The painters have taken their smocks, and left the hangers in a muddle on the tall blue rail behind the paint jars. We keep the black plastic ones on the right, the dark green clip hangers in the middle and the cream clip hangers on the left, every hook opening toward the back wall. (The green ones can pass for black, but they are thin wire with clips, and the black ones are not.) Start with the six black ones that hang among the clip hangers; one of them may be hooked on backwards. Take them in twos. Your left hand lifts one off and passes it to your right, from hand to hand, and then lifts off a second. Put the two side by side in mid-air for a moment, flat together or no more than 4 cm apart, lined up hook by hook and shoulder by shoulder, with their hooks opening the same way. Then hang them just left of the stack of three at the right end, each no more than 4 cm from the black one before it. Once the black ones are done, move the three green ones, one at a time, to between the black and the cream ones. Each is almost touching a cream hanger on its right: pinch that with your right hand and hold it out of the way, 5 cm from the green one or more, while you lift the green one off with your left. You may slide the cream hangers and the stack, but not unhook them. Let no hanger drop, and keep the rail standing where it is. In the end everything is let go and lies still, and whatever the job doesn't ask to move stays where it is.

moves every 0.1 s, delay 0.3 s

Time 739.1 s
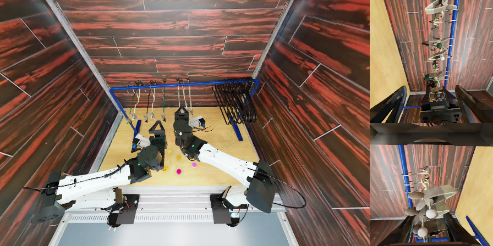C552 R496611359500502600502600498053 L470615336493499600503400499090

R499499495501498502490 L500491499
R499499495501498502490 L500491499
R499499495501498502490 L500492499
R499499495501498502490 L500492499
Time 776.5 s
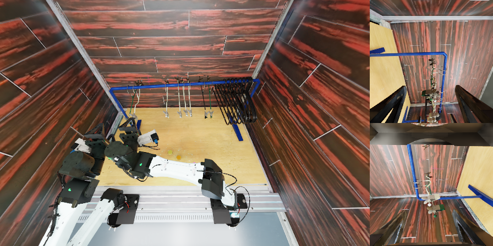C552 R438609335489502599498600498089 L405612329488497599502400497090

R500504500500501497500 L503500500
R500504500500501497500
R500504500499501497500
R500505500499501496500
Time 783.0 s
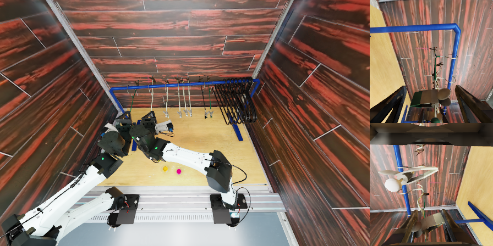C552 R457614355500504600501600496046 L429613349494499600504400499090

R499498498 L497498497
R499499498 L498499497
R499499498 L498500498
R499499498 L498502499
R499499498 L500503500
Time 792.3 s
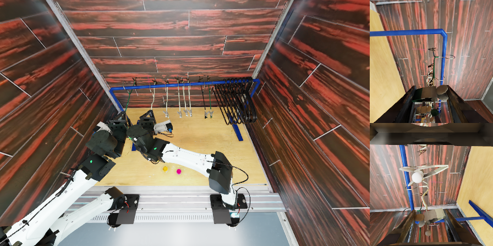C552 R457611352500504600500600496054 L427602343494497600502400497054

L492511461499493501490
L496523472500496499490
L499534486501499498490
L499542497
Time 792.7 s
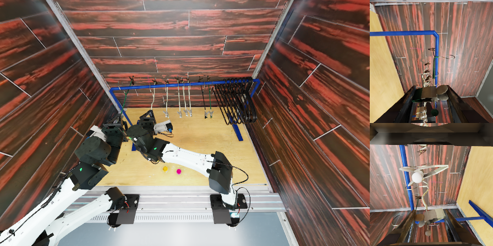C552 R457611352500504600500600496054 L428599334494495600501400495054

L501548502
L499545501
L498543499501500497490
R500500500501500500536 L498543498500500497490
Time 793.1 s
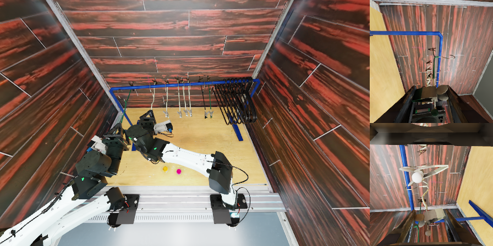C552 R457611352500504600500600496054 L428610329494494600500400494054

R499500500500500500536 L499544498498499497490
R500500497500500500523 L501545498496499498490
R501501495 L501547498495499498490
R504501482500502500500 L502543498496498497490
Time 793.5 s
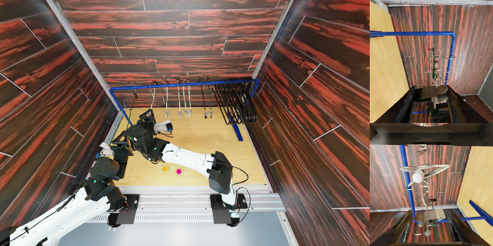C552 R457610352500504600499600497089 L427624329494496600501400496054

R508501469500504500500 L503538497498497495490
R512499452500504500500 L514523499501496492490
R518493441501504502500 L523512501503495490490
R544483459501500503500 L535506503503495493490
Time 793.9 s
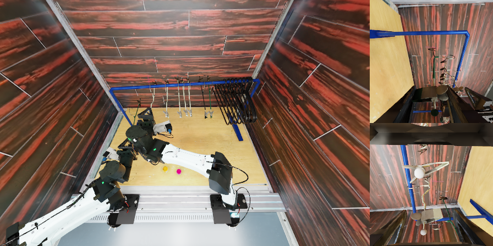C552 R455611348500504600500600496089 L428637328494500600501400500054

R566478481501498504500 L539503503502496495490
R586481499500498502500 L541497503503496495490
R590483505500498501500 L542492504503496494490
R585492502499496498500 L545492504503496495490
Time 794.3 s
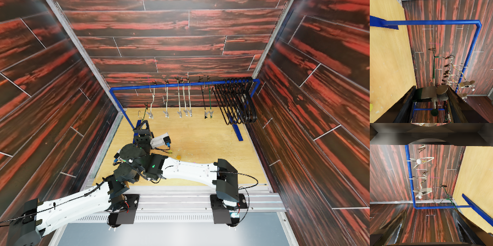C552 R461613332496504600504600496089 L441644330495502600502400502054

R578499500498494495500 L549497504502497497490
R575504500497492494500 L554501504501498499490
R574508500496492493500 L558503505501498501490
R571510498496490493500 L560504505
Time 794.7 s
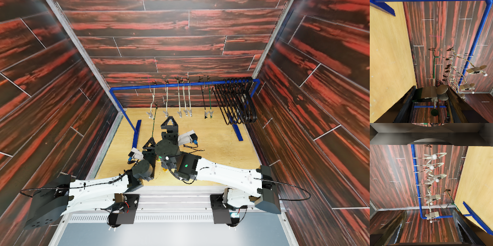C552 R490606334496503600499600497089 L459643333495501600500400501053

R566512497495488492500 L561505505500498503490
R562513496495486493500 L561507504500498504490
R558512495494484495500 L561509504499499506490
R551509494496484496500 L562511504499499507490
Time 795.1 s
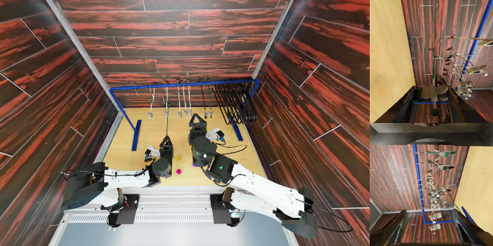C552 R518603335492504600498600496089 L480644336496499600500400499053

R542505493497484498500 L562513503499499507490
R530507495497489498500 L562512504498499509490
R522508499497493498500 L562513504498500511490
R510507500498496499500 L547492503497500511490
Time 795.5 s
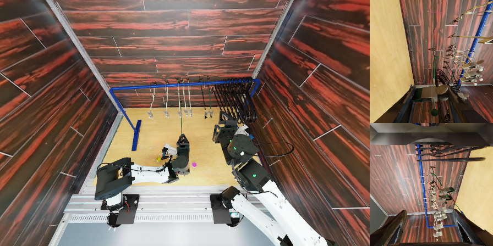C552 R545599335492501600497600499089 L501644339496497600498400497053

R507503499500500499500 L531473501497500510490
R502502498 L513458499497499510490
R501502498 L504452497497499508490
R501502498 L498449495497499509490
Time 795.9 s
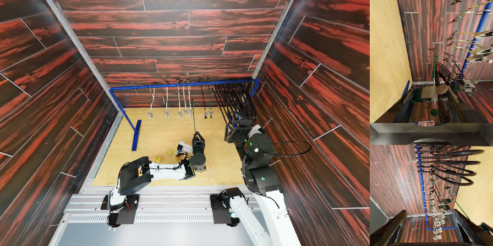C552 R552600336492504600497600496089 L519639342497497600499400497053

R501502498 L495443494497499508490
R501502498 L495442495497499507490
R501502498 L496446495497500508490
R501502498 L497454495498500507490
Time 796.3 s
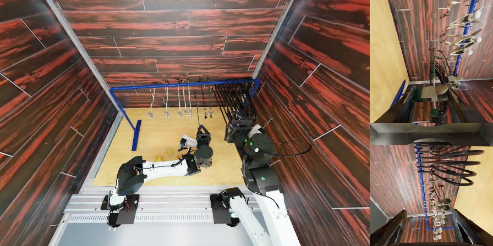C552 R552600336492504600497600496089 L521624343496497600502400498053

L497460495498500505490
L496473495499499503490
L496485495499500501490
L498500495499500503490
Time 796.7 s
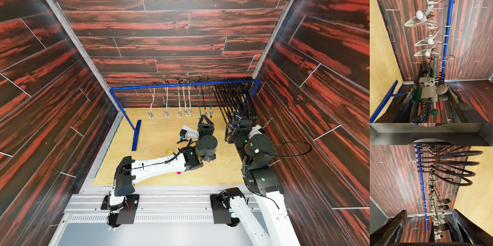C552 R552601335492504600498600496089 L521605343496497600501400497053

L499504495498500504490
L499504495498500504490
L499504495498500504490
L498503495499500503490
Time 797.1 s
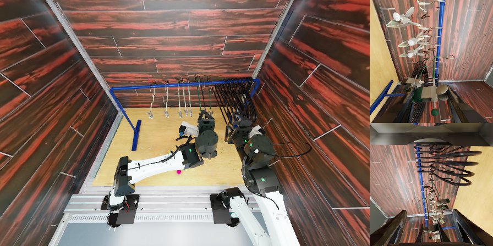C552 R552601335492504600498600496089 L521601343496496600498400496053

L498503495
L498502495
L498501496
L497498497
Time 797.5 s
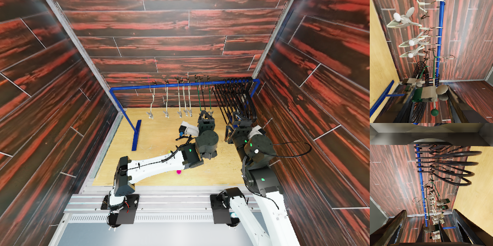C552 R552601335492504600498600496089 L521601343496497600500400497053

L497497498
L498498500
hold
L501502500
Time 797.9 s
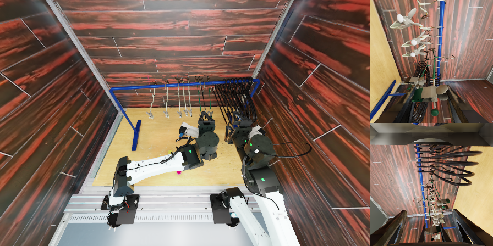C552 R552601335492503600498600496089 L520601342497497600501400497053

L501502500
L501502500
L501502500
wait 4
L502503514498501501490
L504505527497502503490
L503501534498502500490
L503502538500501498490
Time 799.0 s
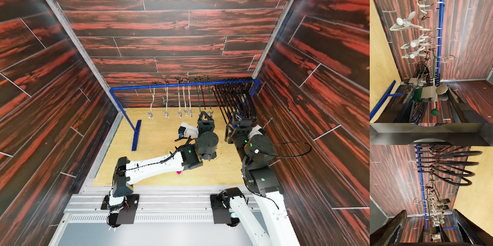C552 R552601335492503600498600496089 L520602342496498600502400498053

L505516536
L509526530500501500490
L510529523501502499490
L508528519501501497490
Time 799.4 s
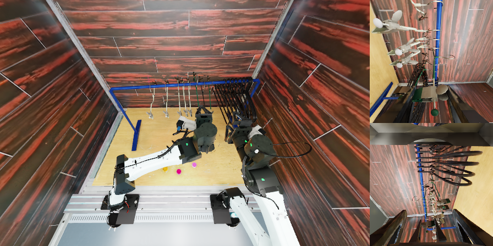C552 R552601335492503600498600496089 L517598350495498600500400498053

L507532514501501497490
L506533510501501497490
L507529508500501499490
L506518507499501500490
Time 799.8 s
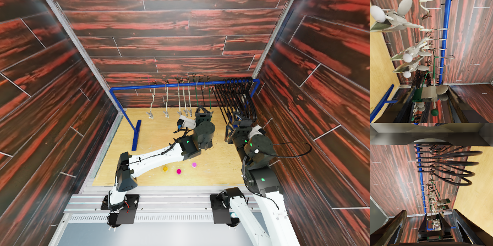C552 R552601335492503600498600496089 L518604354496498600501400498053

L505507507500501499538
L505506507500501498538
L505504504501501498525
L504503501
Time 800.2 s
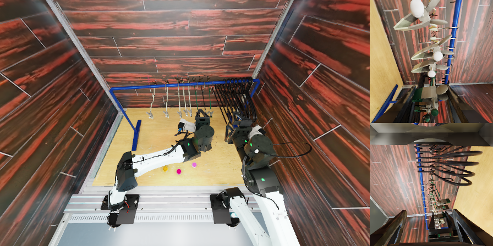C552 R552601335492503600498600496089 L518611354496499600503400499059

L502503489501499498500
L499504479500497499500
L498504465500497499500
L496497454500497498500
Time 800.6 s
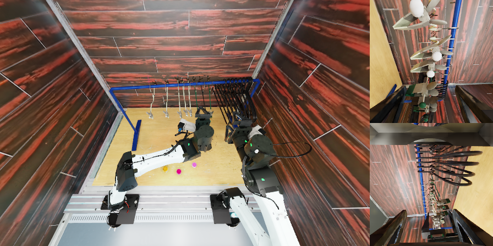C552 R552601335492503600498600496089 L519610354496498600501400498090

L495493455501498497500
L495492462501498497500
L496496482501498498500
L499501498500499500500
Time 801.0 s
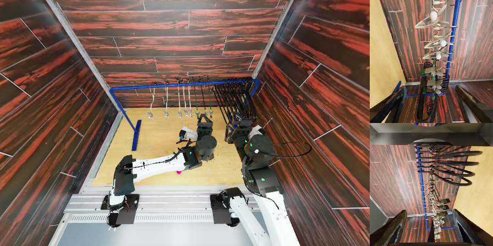C552 R552601335492503600498600496089 L521613340497499600503400499090

L499502506
L500502505
L500502505
L500502505
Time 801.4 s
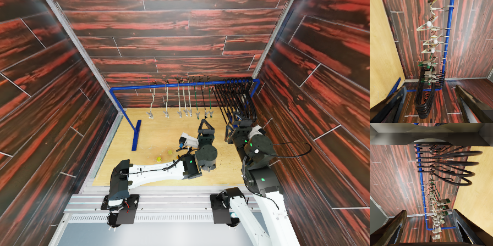C552 R552601335492503600498600496089 L521612334497498600501400498090

L500502505
L499502505
L500502505
L500501504
L501501503
hold
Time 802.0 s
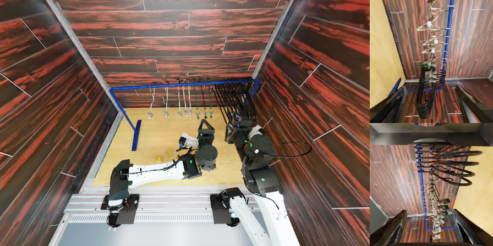C552 R552601335492503600498600496089 L520612335496498600502400498090

L502500500
hold
hold
hold
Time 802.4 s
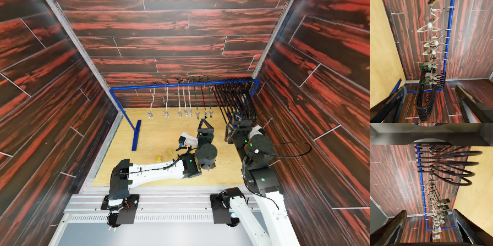C552 R552601335492503600498600496089 L520612336496498600502400499090

hold
hold
hold
hold
hold
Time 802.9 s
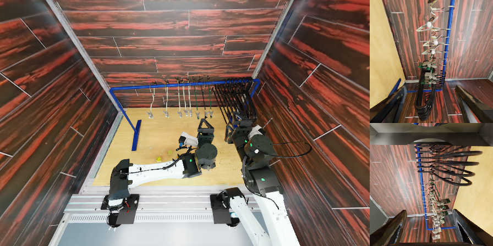C552 R552601335492503600498600496089 L520612336496498600501400498090

hold
hold
hold
hold
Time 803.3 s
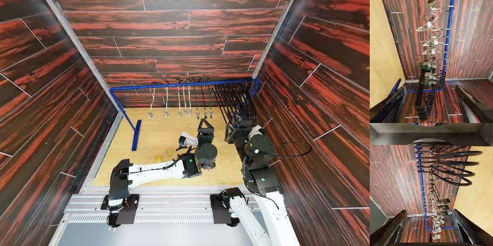C552 R552601335492503600498600496089 L520612336496498600501400498090

done
